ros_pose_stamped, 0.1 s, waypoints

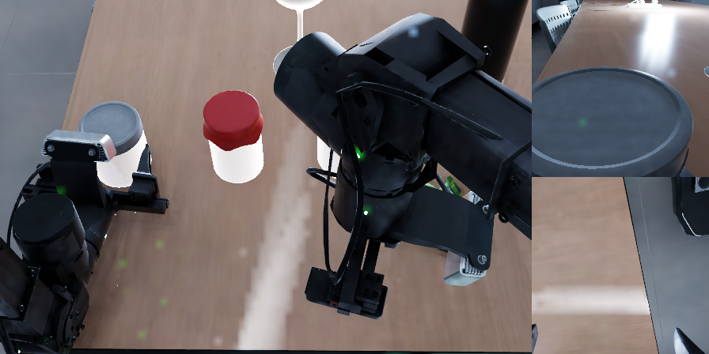R 314 -32 145, 2 7 -100, -97 24 -1, 86. L 519 242 36, 99 -13 -9, -13 -99 0, 69. Camera -1 5 705, 58 6 -81, 4 -100 -5
right_pose: {position: {x: 0.3135, y: -0.0322, z: 0.1453}, orientation: {x: -0.617, y: 0.786, z: 0.020, w: 0.030}}
right_gripper: {position: 0.0859}
left_pose: {position: {x: 0.5192, y: 0.2421, z: 0.0356}, orientation: {x: 0.735, y: -0.047, z: 0.675, w: 0.042}}
left_gripper: {position: 0.0693}

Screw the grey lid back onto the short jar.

right_pose: {position: {x: 0.3130, y: -0.0321, z: 0.1455}, orientation: {x: -0.615, y: 0.787, z: 0.019, w: 0.031}}
right_gripper: {position: 0.0864}
left_pose: {position: {x: 0.5240, y: 0.2471, z: 0.0363}, orientation: {x: 0.721, y: -0.040, z: 0.691, w: 0.038}}
left_gripper: {position: 0.0283}
